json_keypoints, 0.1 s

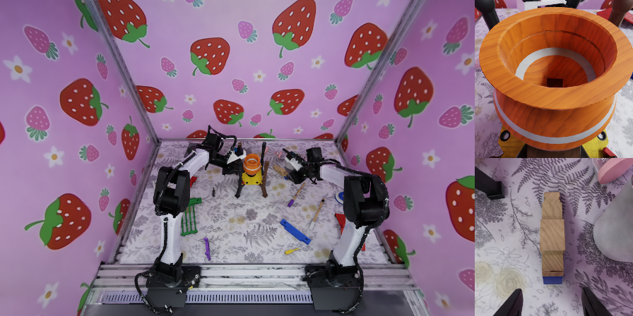R 446 -221 60, 45 36 -81, 63 -78 0, 50. L 427 38 144, 0 -86 -51, -100 1 -1, 32. Camera -124 55 882, 64 0 -77, 0 -100 -1
{"right": {"points": [391.6, -264.6, 158.2, 424.1, -193.8, 60.4, 468.0, -248.6, 60.5]}, "left": {"points": [427.0, 140.9, 205.2, 401.0, 37.7, 143.9, 452.8, 37.4, 144.4]}}

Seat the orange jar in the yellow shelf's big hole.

{"right": {"points": [391.8, -264.7, 158.2, 424.2, -193.8, 60.5, 468.3, -248.6, 60.6]}, "left": {"points": [428.6, 140.0, 197.7, 417.7, 37.0, 136.3, 437.7, 36.8, 136.2]}}
